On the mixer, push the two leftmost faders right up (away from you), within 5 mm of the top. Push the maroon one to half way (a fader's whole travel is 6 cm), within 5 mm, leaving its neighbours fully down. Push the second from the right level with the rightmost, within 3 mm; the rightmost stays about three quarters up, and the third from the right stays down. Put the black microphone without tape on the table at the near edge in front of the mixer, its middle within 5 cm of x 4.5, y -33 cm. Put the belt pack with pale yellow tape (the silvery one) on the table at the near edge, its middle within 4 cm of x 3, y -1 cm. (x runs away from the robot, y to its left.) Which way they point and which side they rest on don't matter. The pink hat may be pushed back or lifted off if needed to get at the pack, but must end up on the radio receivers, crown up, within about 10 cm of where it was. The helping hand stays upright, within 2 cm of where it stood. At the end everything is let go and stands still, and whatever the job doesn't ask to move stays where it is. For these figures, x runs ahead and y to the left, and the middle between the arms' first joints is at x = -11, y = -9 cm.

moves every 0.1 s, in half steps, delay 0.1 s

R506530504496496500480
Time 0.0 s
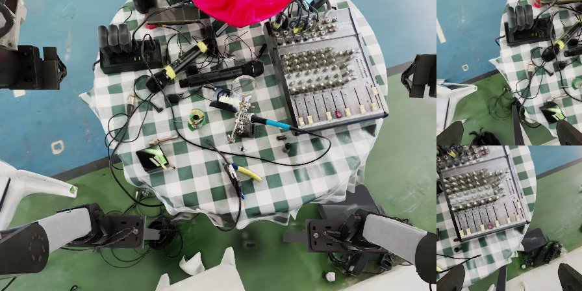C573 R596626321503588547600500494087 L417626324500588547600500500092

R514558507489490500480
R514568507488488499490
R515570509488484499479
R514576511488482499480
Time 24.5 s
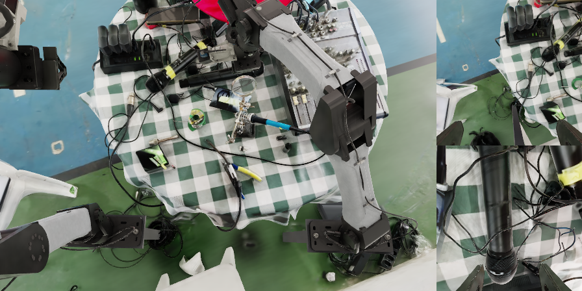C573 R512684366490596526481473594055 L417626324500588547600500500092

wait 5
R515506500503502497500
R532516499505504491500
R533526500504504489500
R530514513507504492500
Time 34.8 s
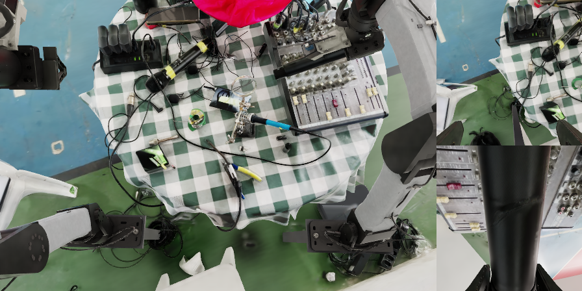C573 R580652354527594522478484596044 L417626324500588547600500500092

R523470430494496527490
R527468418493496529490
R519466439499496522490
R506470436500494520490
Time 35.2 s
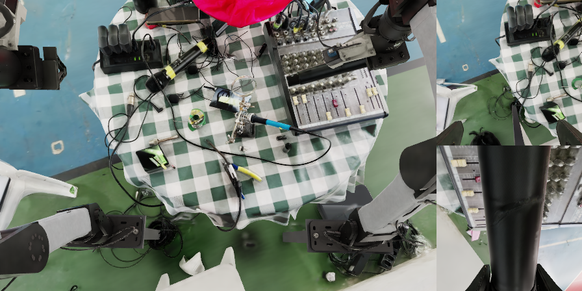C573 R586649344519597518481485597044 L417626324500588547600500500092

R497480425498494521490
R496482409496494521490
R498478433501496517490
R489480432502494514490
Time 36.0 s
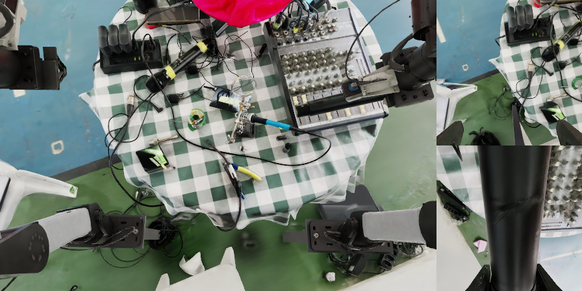C573 R585647321507598517481485597044 L417626324500588547600500500092

R476498427499496513490
R473500411498498514490
R475494435501498513490
R474504437502498514490
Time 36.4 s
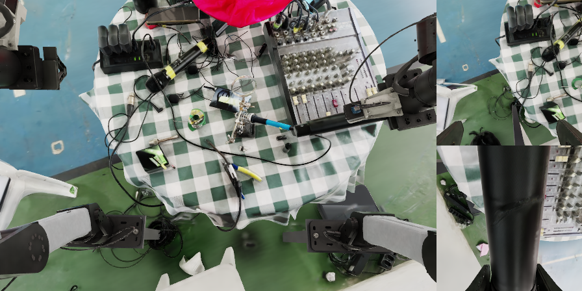C573 R584647309504599516481485597044 L417626324500588547600500500092

R470518433498498516490
R466526421497498517490
R467542436502498514490
R470560452504496514490
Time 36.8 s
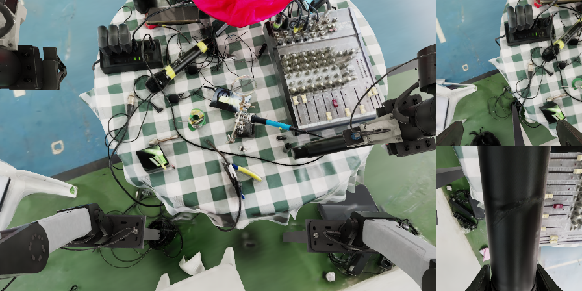C573 R581653298500599517480483597043 L417626324500588547600500500092

R471574465503496512490
R476550476500498511490
R477552482500498511490
R477560493504498509490
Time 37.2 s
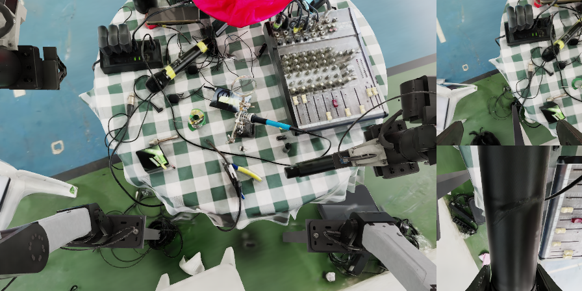C573 R580664295499598520479481596043 L417626324500588547600500500092

R476578487502496510490
R480554485500498509490
R480554485500498509490
R479562492504498509490
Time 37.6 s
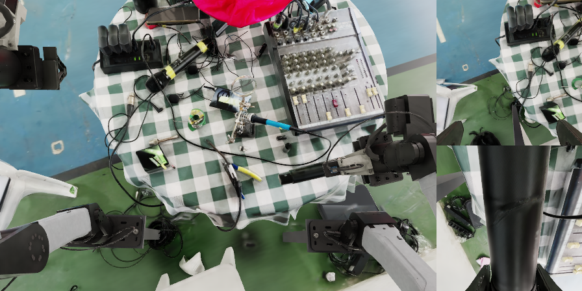C573 R579673294498598521479479595043 L417626324500588547600500500092

R479578488502496510490
R481554487500498509490
R481550491497498508490
R479548498501498508490
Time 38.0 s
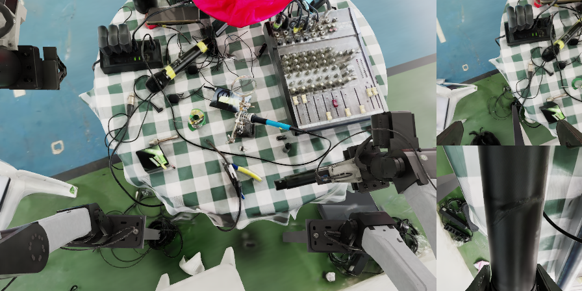C573 R578686293498597523478477595043 L417626324500588547600500500092

R482552495499498507490
R483546492494500507490
R485536496497500508490
R486530498497500508490
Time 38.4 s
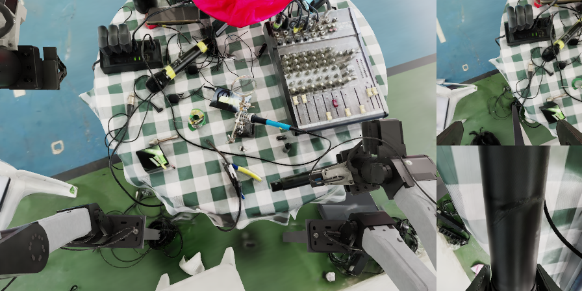C573 R577692293497597525478475594043 L417626324500588547600500500092

R487528495496500506490
R487522495496500506490
R487518495496498506490
R487518495496498506490
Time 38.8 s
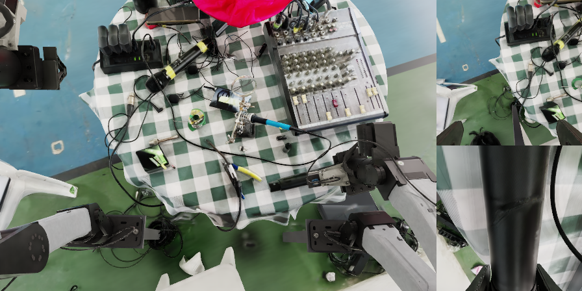C573 R577697293497597523478477595043 L417626324500588547600500500092

R488518497499498507490
R489518494496498506490
R489512494496498506490
R487506495496498506490
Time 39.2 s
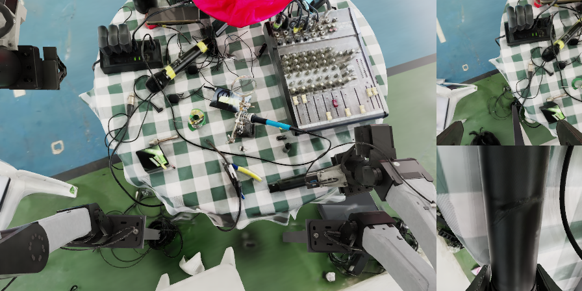C573 R577699293497597523478477595043 L417626324500588547600500500092

R489506494498498505490
R489506494498498505490
R489504494496498506490
R491504495
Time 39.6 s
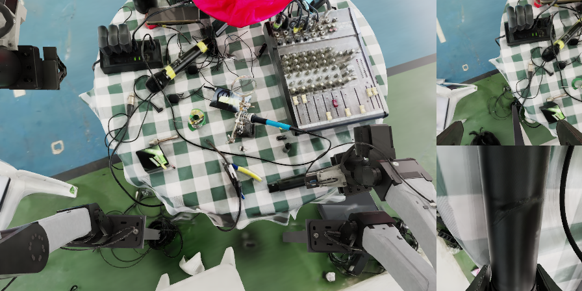C573 R577699293496597523478476595043 L417626324500588547600500500092

R491502495
R492502497
R493500499
R495500498
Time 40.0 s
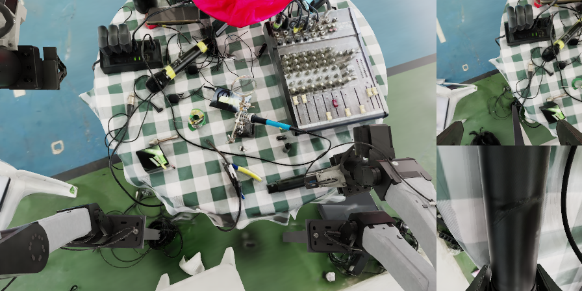C573 R576700292495597522478477595043 L417626324500588547600500500092

hold
hold
hold
hold
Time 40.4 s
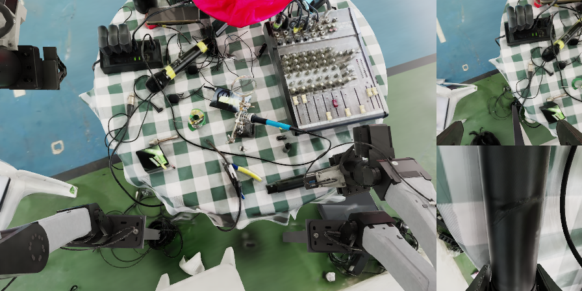C573 R575700292494597522478477595043 L417626324500588547600500500092

R500500500500500500514
R500500500500500500514
R502500499500502500512
hold
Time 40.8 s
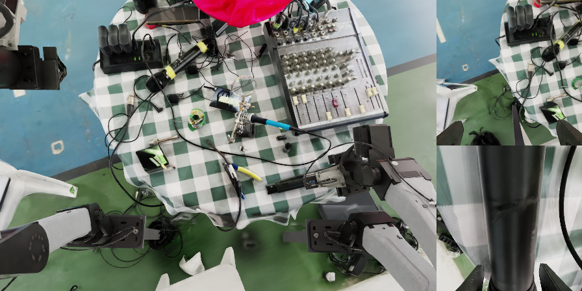C573 R575699292493597522478477595056 L417626324500588547600500500092

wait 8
R505480498 L527514506495488494500
R505458496 L552526514491478489500
R502452505 L550530513490474487500
R504440518510498498500 L549540517485466487495
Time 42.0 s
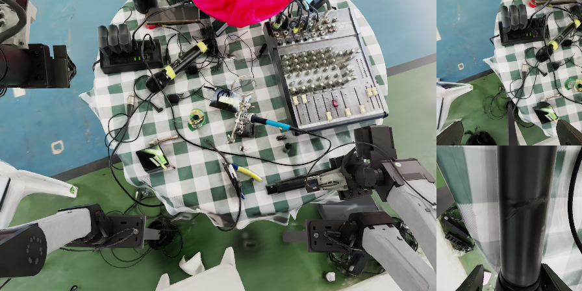C573 R575696290493598519478480595056 L424628325502589545600495504092

R506436513508498499500 L555544519484460485495
R505444515508498499500 L548540518486464489500
R511434519507508501500 L547542516486460489500
R518422516502518504500 L552542518485458487500
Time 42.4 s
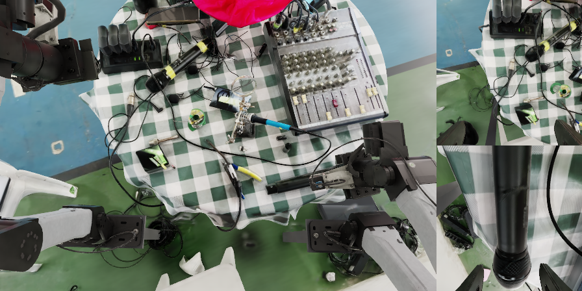C573 R576688289494598519480480596056 L433633328503592539598490518088

R515426519503518503500 L547538516488464488500
R516422521504522505500 L549542515486462489500
R520420515499528507500 L556542517488460488500
R519428518501526506500 L550538515489464490500
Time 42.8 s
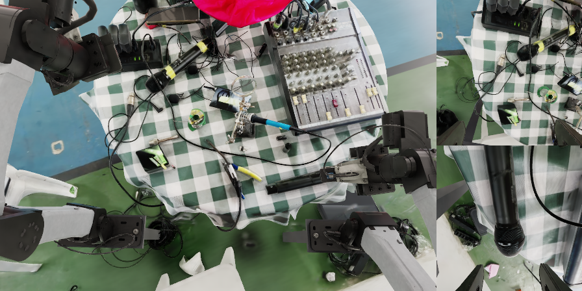C573 R581674290496598518495482598056 L444638331504595532592484536088

R515426519501526508500 L551542516486462489493
R517422514500528509500 L556542517486462489493
R515428518502526510500 L554536517489466490500
R506454519504516509500 L559534519488464488500
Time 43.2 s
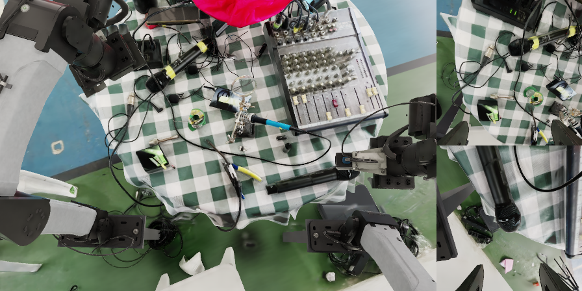C573 R585663290497598517509483598056 L452645333505597525584483551082

R498478514503506507500 L566532521489460485500
R494488511502502505500 L558524522493466485500
R493490510504500505500 L564522521493466484500
R493488510504500505500 L572522523492464482495
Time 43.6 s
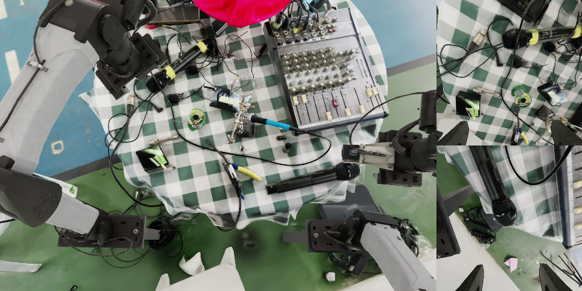C573 R585663291497599517511484598056 L460650335506598520575482564082

R493488510504500505500 L566518521493470484495
R495490509 L570526519490466483500
R496496506 L573528522492464482500
L565522517493470484500
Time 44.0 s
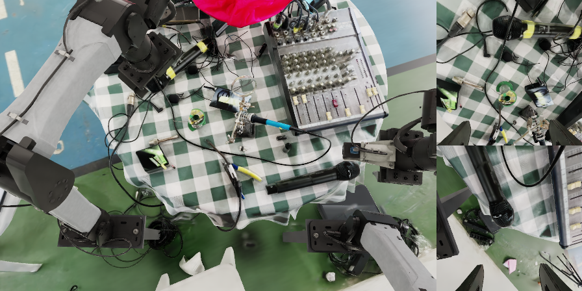C573 R584662292495598518511482598056 L470655338511598517563480575078

L565532512489468485500
L571534516490466483500
L564530515491472484500
L563538509490474487500
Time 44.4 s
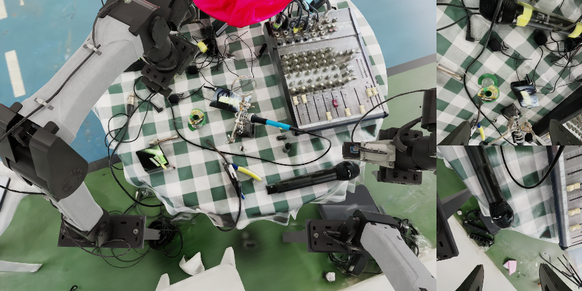C573 R584661292495598518511482598056 L479662340515598513550482585078

L567542512492474486500
L559536509492480488500
L556546503491480489500
L553548505491480489500
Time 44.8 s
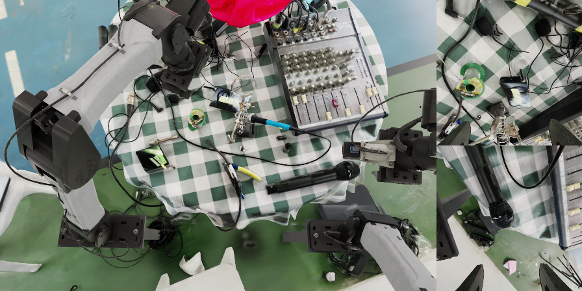C573 R584661292495598518511482598056 L487667343519597513540480590078

L550552499490480492500
L533548490488486497500
L527544488488488497500
L526542488488490499500
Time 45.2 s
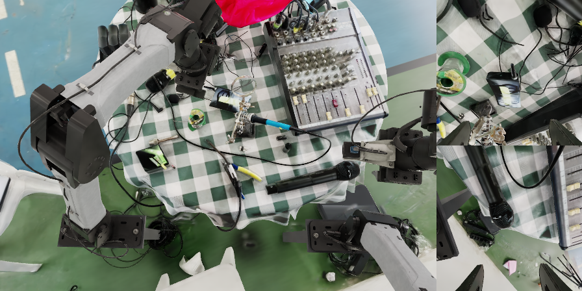C573 R584661292495598518511482598056 L493672344523596513531480593078

L526544488488490499500
L526544488488492499500
L521538488490492498500
L519536489491494500500
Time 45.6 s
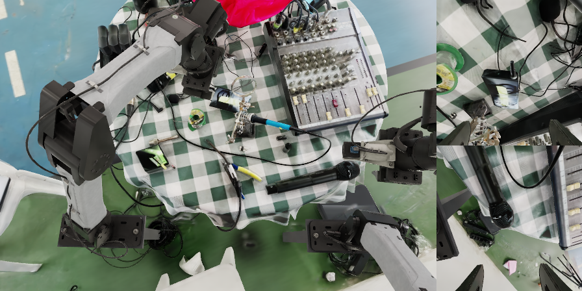C573 R584661292495598518511482598056 L496675345524596512527481594078

L517538488491494500500
L518538487491496500500
L516536486491496500500
L513532485492498501500
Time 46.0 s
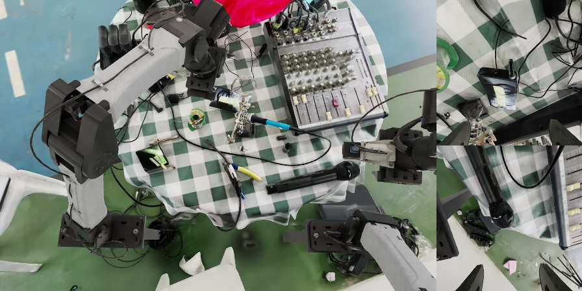C573 R584661292495598518511482598056 L498677345525596512524482595078

L509528485492498501500
L507526486493500503500
L505526487493500503500
L505526487493500503500
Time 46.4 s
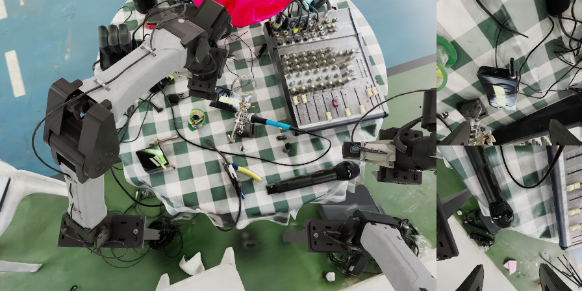C573 R584661292495598518511482598056 L498678345525596512523482596078

L505524487493500503500
L505520487
L502512490
L500506496
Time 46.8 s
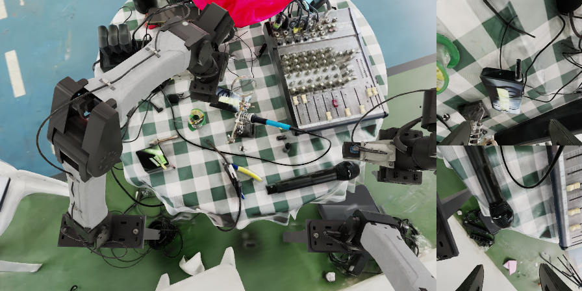C573 R584661292495598518512482598056 L499680344524597509523485596078

hold
hold
L508526499497498499493
L514550498495498498493
L514544496
